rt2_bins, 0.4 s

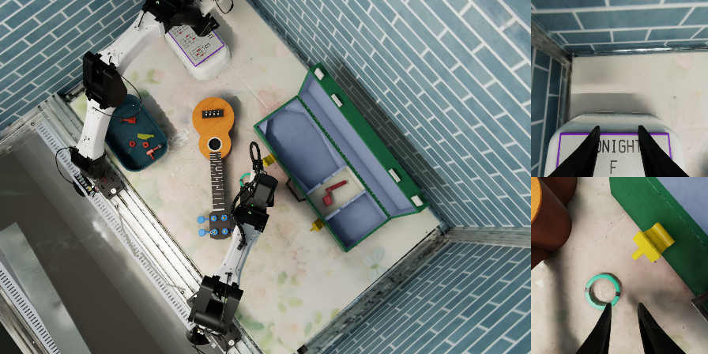R 371 -67 46, 32 38 -87, 76 -65 0, 32. L 588 429 109, 56 -2 -83, -3 -100 0, 49. Camera 307 -181 1269, 8 10 -99, 77 -64 0

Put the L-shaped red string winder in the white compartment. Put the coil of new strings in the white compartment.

0 127 139 114 128 128 128 171 129 131 118 128 128 128 120
